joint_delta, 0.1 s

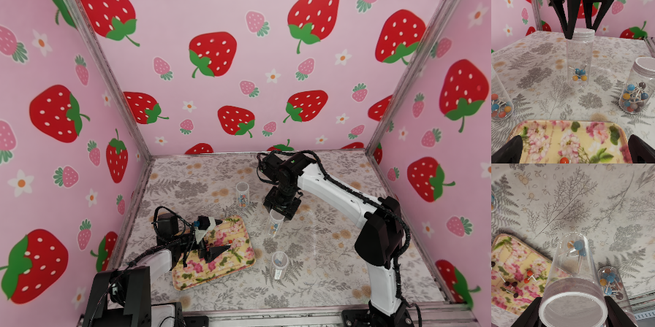R joints 40 117 112 -81 -6 74, 298 -30 166, -2 12 -99, -56 -82 -9, 56. L joints 4 77 21 11 70 43, 249 162 129, 30 -92 -24, -95 -31 -1, 93. Camera -104 77 866, 68 0 -74, -3 -100 -2

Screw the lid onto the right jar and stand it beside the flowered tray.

R484487418521562488459 L502497515444522529501
